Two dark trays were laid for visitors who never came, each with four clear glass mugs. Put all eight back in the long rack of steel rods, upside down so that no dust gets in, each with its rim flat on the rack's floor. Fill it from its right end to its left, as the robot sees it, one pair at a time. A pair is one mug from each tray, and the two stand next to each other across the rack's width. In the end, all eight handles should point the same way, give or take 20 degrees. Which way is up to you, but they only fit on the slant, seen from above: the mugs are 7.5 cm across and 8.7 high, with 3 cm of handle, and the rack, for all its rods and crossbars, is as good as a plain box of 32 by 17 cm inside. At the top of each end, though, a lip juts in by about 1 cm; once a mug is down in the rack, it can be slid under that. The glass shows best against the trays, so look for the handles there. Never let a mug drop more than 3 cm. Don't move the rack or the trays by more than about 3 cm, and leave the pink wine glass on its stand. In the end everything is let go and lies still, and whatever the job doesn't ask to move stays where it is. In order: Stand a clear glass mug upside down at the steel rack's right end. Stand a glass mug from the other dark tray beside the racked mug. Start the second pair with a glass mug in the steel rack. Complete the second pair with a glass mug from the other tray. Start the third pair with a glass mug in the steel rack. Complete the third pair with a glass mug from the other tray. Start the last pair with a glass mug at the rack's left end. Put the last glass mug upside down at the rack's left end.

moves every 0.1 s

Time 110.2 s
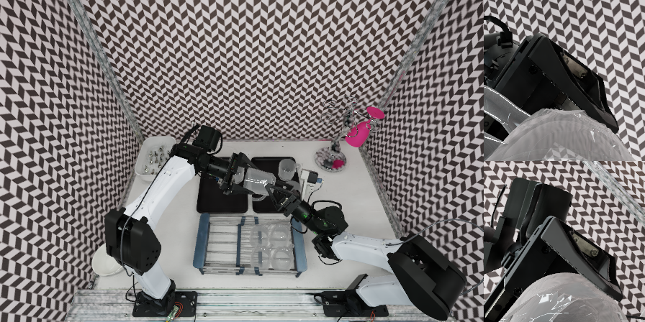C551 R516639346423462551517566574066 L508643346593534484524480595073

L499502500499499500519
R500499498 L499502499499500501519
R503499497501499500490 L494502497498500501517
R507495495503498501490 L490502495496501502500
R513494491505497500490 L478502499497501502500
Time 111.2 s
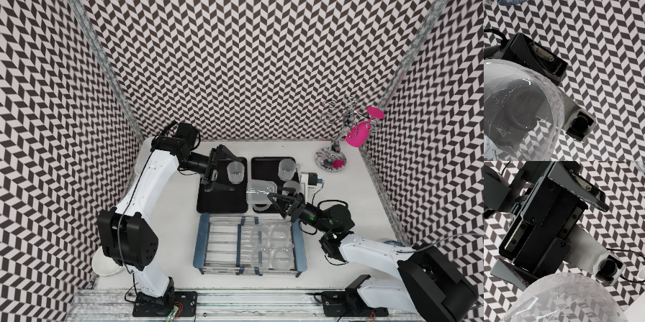C551 R517645341412473539516562577066 L493642352594534493518469593091

R494503492510490490490 L494508504514498501500
R494498495511491491490 L494503504516497501500
R493498496513490489490 L491501506521494501500
R492501496514488487490 L488501508524492501500
R490505496514486484490 L486503509526491501500
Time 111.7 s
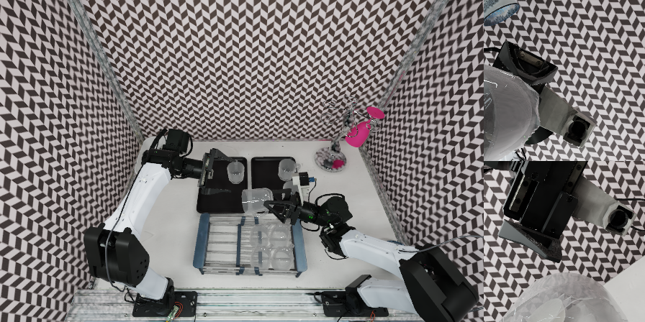C551 R513649337404485523512552584066 L490642351595531504513449585091

R489509495515485483490 L486501512527490501500
R489510494515485482490 L486501514528489501500
R490512494515485482490 L487500515528489501500
R490514494515485481490 L486498515529488501500
R490515495515484481490 L486496516529488501500
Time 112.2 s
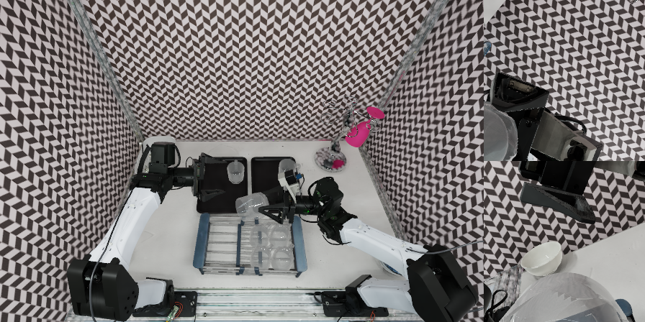C551 R508652335400505504506535593066 L484643351594524523503424565091

R490518494514484481490 L485495516530488500500
R491520494513484480490 L485494516530488500500
R491522490512483479490 L484495515529488500500
R491522487511482479490 L485494513529487500500
R492523485510482479490 L486494512525488500500
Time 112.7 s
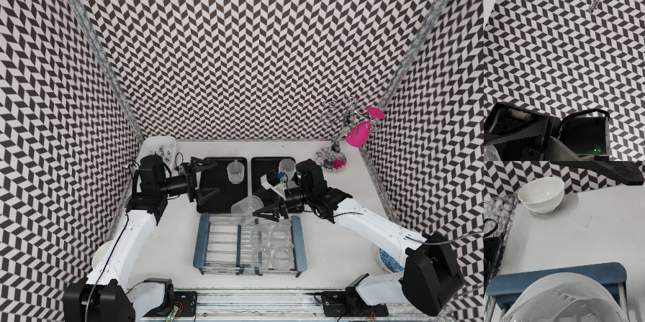C551 R503657333405530489495519598066 L478644351591513539496408539091

R494525486510483478490 L488495512521490499500
R495524486510483478490 L491494513514492500500
R496523487509483477490 L494496511509493500500
R497522487509483478490 L497496510506494500500
R497521488509483478490 L498499509503494500500
